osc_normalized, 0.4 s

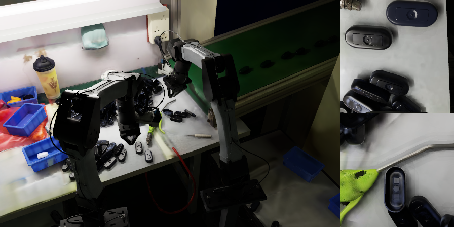R 441 -129 112, 17 22 -96, 42 -90 -13, 17. L 243 74 114, 3 -1 -100, -100 -1 -3, 56. Camera -576 127 935, 73 -18 -66, -24 -97 0

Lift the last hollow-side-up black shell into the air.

[0.008, 0.001, -0.036, 0.008, 0.000, 0.003, 0.64, -0.001, 0.001, -0.035, 0.005, -0.001, -0.002, -0.13]
